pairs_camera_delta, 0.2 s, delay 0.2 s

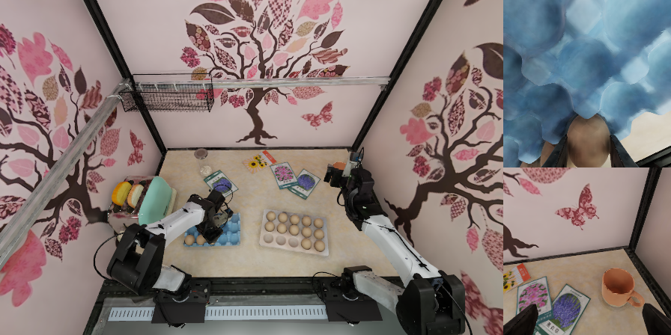R 354 3 800, 14 -56 82, 99 14 -7, 94. L -166 290 847, 0 66 75, 71 53 -46, 39. Camera 888, -1 -64 -77

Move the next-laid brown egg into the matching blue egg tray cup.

R: position x=-4 y=+3 z=-5 rotation rx=-0.5 ry=-0.5 rz=-0.7 grip=-4 | L: position x=+0 y=+0 z=+0 grip=+13
